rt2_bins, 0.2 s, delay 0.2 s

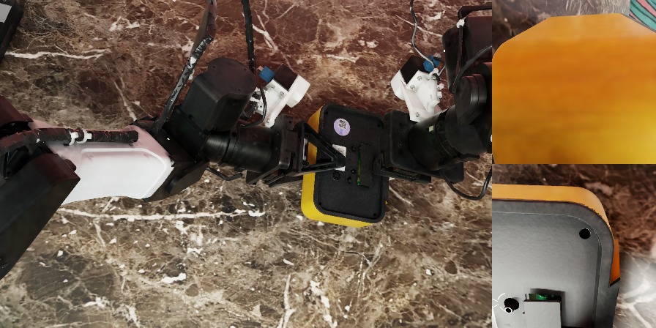R 380 -120 58, -8 40 -91, 14 -90 -41, 0. L 369 -55 45, 14 -91 -38, 6 -37 93, 40. Camera 124 -13 754, 30 8 -95, 25 -97 0

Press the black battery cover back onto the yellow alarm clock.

0 128 128 128 128 128 128 255 128 128 128 128 128 128 190
